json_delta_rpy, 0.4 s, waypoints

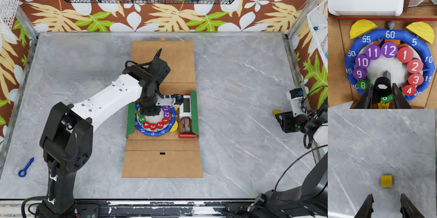R 332 -447 48, 61 10 -79, 17 -99 0, 42. L 355 30 61, 8 -14 -99, -100 -1 -8, 24. Camera -4 -2 854, 41 -1 -91, -1 -100 0

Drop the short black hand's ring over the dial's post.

{"right": {"position": {"x": 0.0, "y": -0.1, "z": 0.1}, "rotation": {"roll": 0.1, "pitch": -0.2, "yaw": 0.0}}, "left": {"position": {"x": -3.4, "y": 1.9, "z": -8.2}, "rotation": {"roll": 0.0, "pitch": 1.1, "yaw": -0.4}, "grip": 0.00}}
